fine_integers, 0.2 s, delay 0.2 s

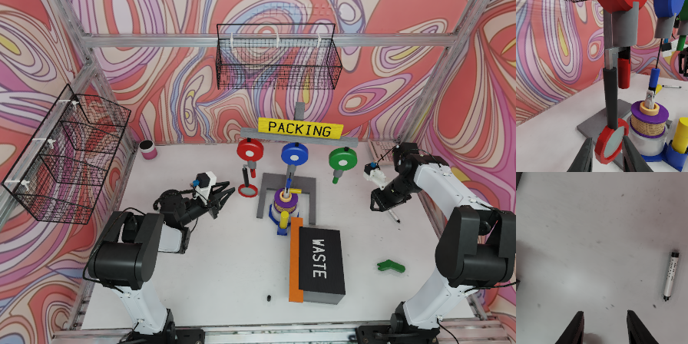R 354 -322 112, 17 11 -98, 40 -92 -4, 37. L 388 143 175, 59 -81 1, -81 -59 0, 26. Camera -114 67 872, 63 -1 -78, -2 -100 0
35383,-32168,11247,-29880,-6120,-2851,3700,38773,14309,17514,16524,-8380,16639,2552

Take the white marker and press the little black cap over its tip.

40559,-39803,9041,-30858,-5547,2941,3806,38773,14307,17515,16525,-8370,16631,2630
